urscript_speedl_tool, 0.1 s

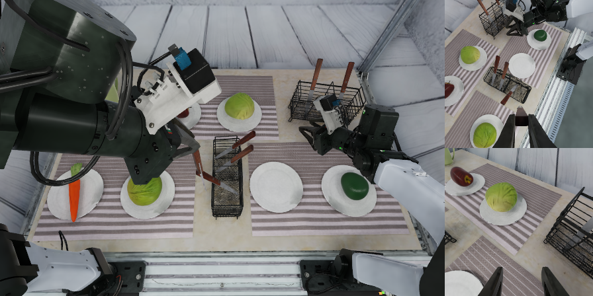R 245 565 375, -51 50 70, 81 0 59, 40. L -47 295 168, 59 75 29, 49 -4 -87, 16. Camera 712, 0 88 47, 100 0 0

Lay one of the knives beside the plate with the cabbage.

speedl(in_tool([0.041, -0.047, 0.006, 0.37, 0.02, -0.24]), a=5) # right
rq_move(146) # right
speedl(in_tool([-0.049, -0.081, -0.102, 0.32, 0.25, -0.29]), a=5) # left
rq_move(224) # left
